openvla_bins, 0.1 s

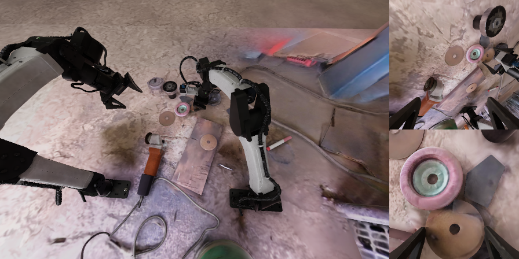R 12 -142 716, -33 37 87, 12 -90 43, 82. L -256 -126 530, 43 26 86, 77 -61 -20, 94. Camera 626, -3 -41 -91

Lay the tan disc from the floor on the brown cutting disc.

125 127 120 132 127 130 114 133 128 132 123 129 123 255
